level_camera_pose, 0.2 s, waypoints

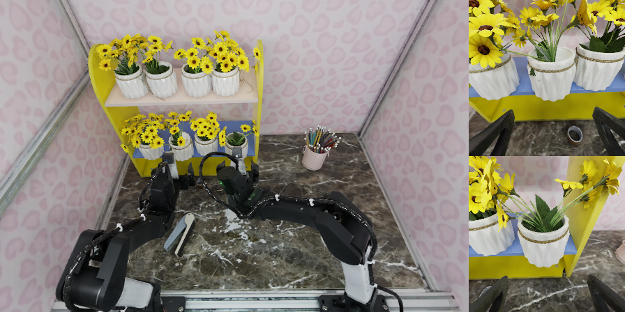R 4 687 536, 2 27 96, 100 -1 -2, 94. L -217 693 533, -1 20 98, 100 1 1, 94. Camera 881, -1 77 64, 100 1 0
R501672384502527596600499498094 L446673383499520598600501501094

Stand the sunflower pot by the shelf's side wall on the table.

R499671384505527596600498496094 L446671383499518598600500501094
